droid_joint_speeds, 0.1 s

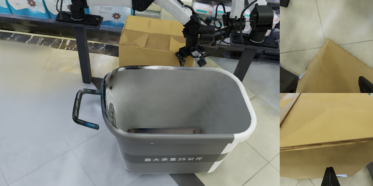R joints 15 164 40 60 -60 -51, 208 -193 230, -1 89 -45, 99 -6 -14, 0. L joints -88 176 142 -49 0 58, 23 -149 228, 0 -12 -99, -56 82 -10, 94. Camera -1044 0 1203, 64 6 -76, 14 -99 4

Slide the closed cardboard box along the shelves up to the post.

[0.02, -0.04, 0.04, 0.17, -0.19, 0.00, 1.00, 0.05, 0.03, 0.00, -0.37, -0.03, -0.09, 0.00]
